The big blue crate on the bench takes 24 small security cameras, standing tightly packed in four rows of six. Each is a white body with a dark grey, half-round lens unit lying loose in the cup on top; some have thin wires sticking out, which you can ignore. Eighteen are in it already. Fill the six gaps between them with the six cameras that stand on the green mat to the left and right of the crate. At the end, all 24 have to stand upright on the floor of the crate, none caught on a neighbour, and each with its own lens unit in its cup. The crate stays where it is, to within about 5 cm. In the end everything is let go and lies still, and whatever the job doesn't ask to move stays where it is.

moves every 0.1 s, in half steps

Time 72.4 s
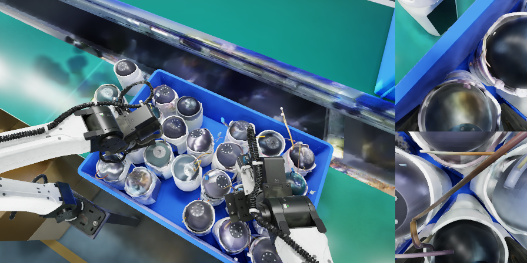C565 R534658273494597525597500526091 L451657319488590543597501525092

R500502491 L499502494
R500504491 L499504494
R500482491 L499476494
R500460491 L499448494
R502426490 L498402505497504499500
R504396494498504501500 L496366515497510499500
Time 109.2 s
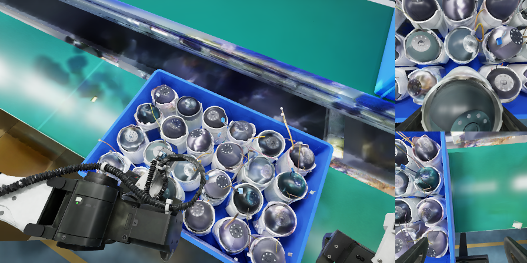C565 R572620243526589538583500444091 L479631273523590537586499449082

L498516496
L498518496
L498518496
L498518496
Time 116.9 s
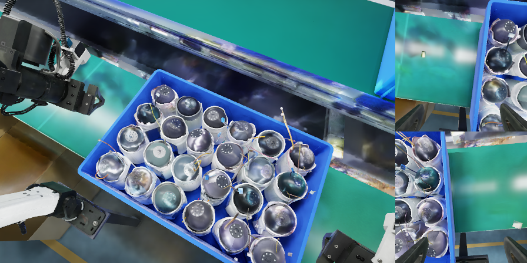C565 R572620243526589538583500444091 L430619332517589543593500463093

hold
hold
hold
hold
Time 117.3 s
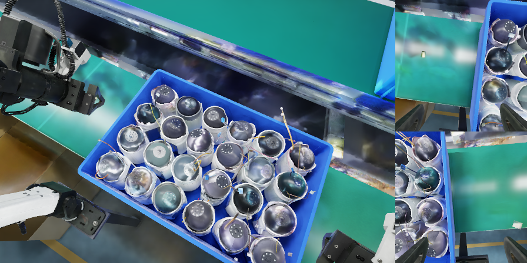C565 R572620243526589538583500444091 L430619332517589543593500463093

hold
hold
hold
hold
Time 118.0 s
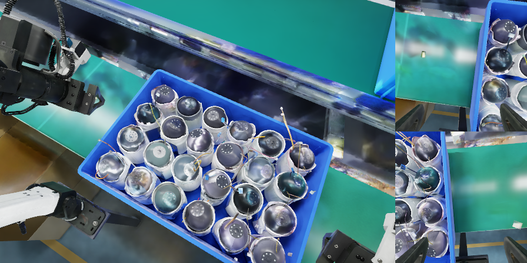C565 R572620243526589538583500444091 L430619332517589543593500463093

done
